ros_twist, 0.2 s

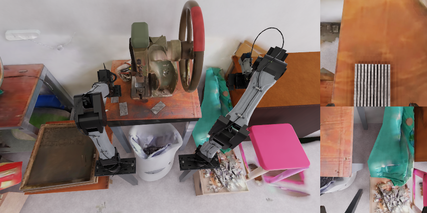R 268 -382 314, 47 0 -88, -1 -100 -1, 92. L 441 255 52, 49 4 -87, 6 -100 -1, 70. Camera -175 2 919, 50 -3 -87, -6 -100 0

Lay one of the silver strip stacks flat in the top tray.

right_twist: {linear: {x: 0.000, y: 0.000, z: 0.000}, angular: {x: 0.00, y: 0.00, z: 0.00}}
right_gripper: {position: 0.092}
left_twist: {linear: {x: 0.000, y: 0.001, z: 0.001}, angular: {x: 0.01, y: 0.02, z: -0.02}}
left_gripper: {position: 0.071}
